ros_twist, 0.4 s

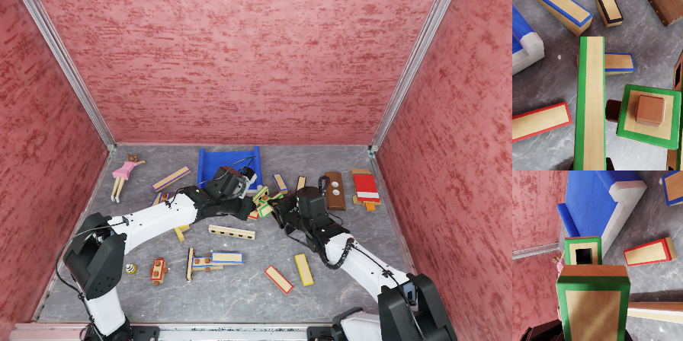R 336 -114 159, 65 57 -50, -40 -30 -86, 31. L 350 -47 136, 39 -55 -74, -56 -78 29, 15. Camera -126 -62 893, 64 0 -77, 0 -100 0

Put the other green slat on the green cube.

right_twist: {linear: {x: -0.016, y: -0.001, z: -0.040}, angular: {x: -0.04, y: 0.14, z: 0.04}}
right_gripper: {position: 0.000}
left_twist: {linear: {x: 0.014, y: -0.009, z: 0.022}, angular: {x: -0.42, y: 0.07, z: -0.29}}
left_gripper: {position: 0.000}
